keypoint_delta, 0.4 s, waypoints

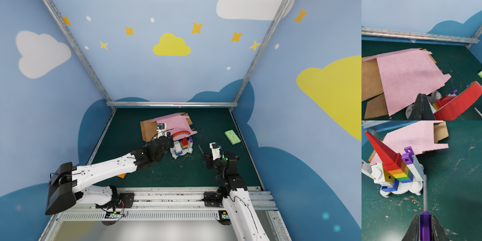R 168 691 280, -47 51 72, 88 30 37, 14. L -61 569 362, 23 35 91, 96 -21 -17, 0. Camera 800, 1 78 63, 100 -2 0

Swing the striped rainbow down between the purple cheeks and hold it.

R453490491516496512491490499 L551504515500514494499508497
